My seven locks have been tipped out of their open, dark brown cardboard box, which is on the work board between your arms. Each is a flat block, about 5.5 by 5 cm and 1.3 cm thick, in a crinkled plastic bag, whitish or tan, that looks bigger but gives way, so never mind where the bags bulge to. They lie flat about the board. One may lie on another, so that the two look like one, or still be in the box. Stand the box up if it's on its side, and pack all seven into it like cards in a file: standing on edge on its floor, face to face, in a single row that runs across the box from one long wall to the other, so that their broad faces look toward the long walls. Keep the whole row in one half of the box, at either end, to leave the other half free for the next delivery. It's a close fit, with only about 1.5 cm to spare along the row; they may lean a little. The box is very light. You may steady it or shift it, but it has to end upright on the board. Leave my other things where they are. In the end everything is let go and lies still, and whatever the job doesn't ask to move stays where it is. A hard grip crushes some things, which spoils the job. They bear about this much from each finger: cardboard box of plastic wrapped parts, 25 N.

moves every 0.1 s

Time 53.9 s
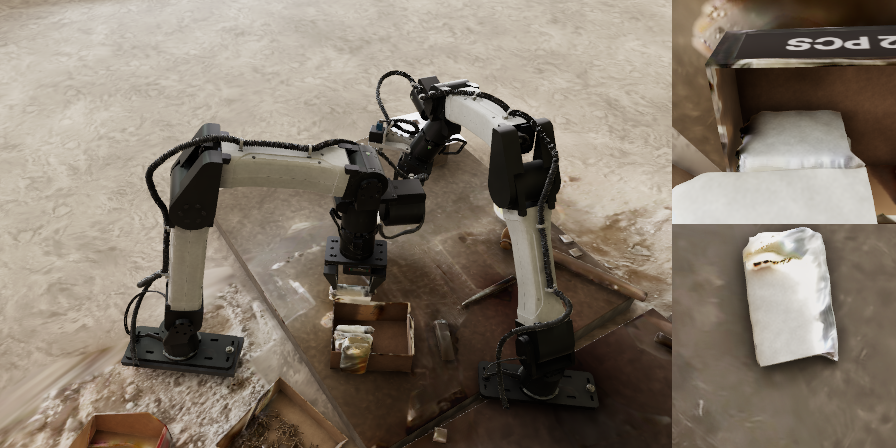C544 R531703493456589506522504597062 L507698412495599488600504492056

R498486515506488505500 L510496500
R504488504504493502500 L510496501
R505488506505496501500 L510496502
R505489510506498501500 L508498502
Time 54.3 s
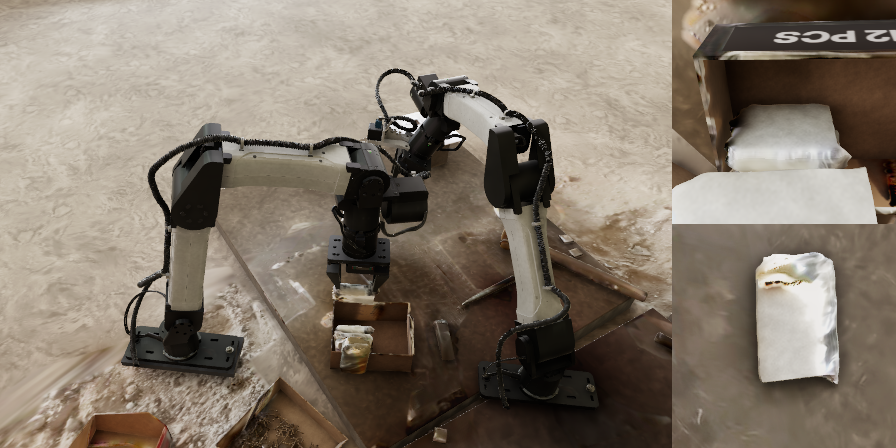C544 R530702493452588503515505599062 L508697412497599487600502493056

R506490511506499500500 L504500502
R506491510505500500500 L502501501
R504493508504500500500 L502500501
R502498503 L502500501
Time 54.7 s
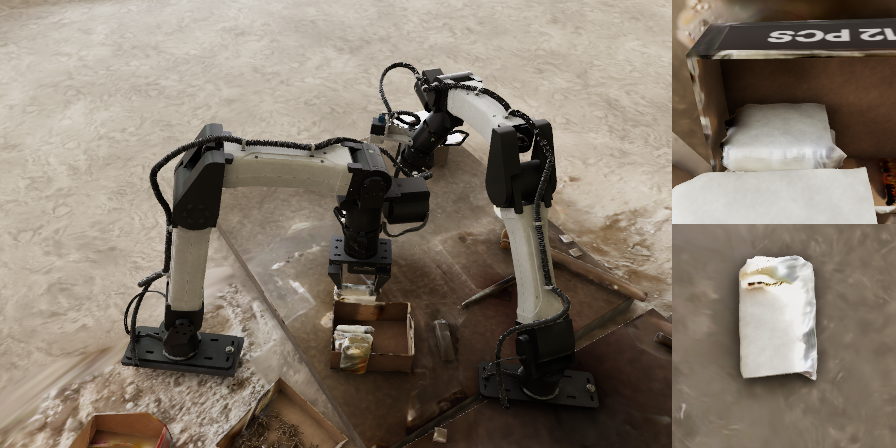C544 R531699495451587506514501599062 L509697412497599487600502493056

L502500501
L501500502
hold
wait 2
R494502504503499505528 L501503502497500500490
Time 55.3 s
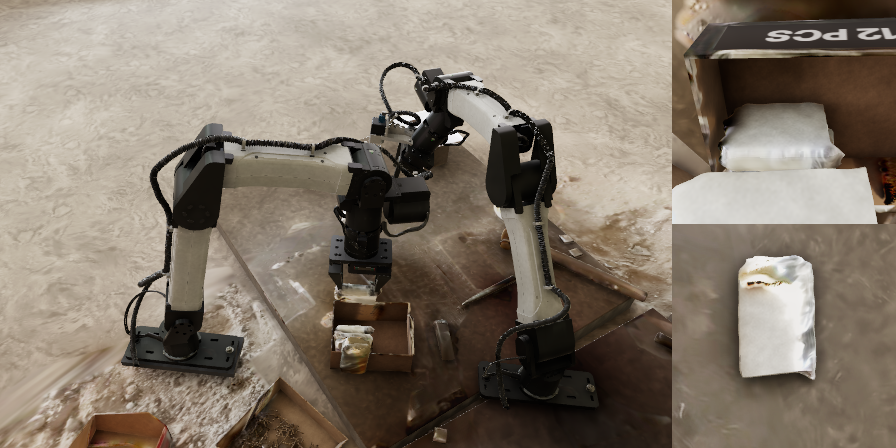C544 R531699495451587506514501599068 L509697412497599487600502493056

R488504508505498511528 L501506502494499500490
R483511507506496519514 L501512502487499500490
R479511507508495525500 L501516502482498500490
R478509508509495529500 L500523501480498500490
